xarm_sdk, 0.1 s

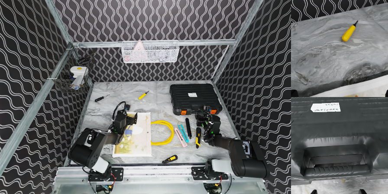R 349 -328 75, 90 -4 -44, -6 -100 -2, 44. L 374 177 96, 91 -24 -34, -28 -96 -8, 92. Camera -121 56 902, 61 1 -79, -1 -100 -2
right.set_servo_cartesian([348.6, -327.6, 75.0, -177.5, -64.0, -5.6])
right.set_gripper_position(407)
left.set_servo_cartesian([373.8, 176.8, 96.4, -167.0, -69.3, -28.6])
left.set_gripper_position(850)

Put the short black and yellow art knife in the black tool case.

right.set_servo_cartesian([334.0, -315.5, 74.2, -181.8, -62.1, 5.2])
right.set_gripper_position(406)
left.set_servo_cartesian([374.7, 142.7, 100.8, -169.6, -69.8, -31.2])
